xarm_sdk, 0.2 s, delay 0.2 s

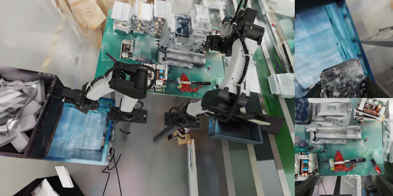R 280 -208 313, 48 -3 -87, -1 -100 2, 94. L 47 392 -4, 26 22 -94, 90 -40 16, 64. Camera -263 169 875, 40 -12 -91, 6 -99 16
right.set_servo_cartesian([280.0, -208.5, 313.5, 178.5, -29.0, -0.1])
right.set_gripper_position(850)
left.set_servo_cartesian([47.1, 392.0, -3.9, 170.5, -17.9, 69.3])
left.set_gripper_position(579)

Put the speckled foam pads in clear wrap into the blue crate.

right.set_servo_cartesian([280.0, -208.4, 313.5, 178.5, -29.0, -0.1])
left.set_servo_cartesian([25.6, 394.9, -68.6, 169.9, -17.0, 72.5])
left.set_gripper_position(526)
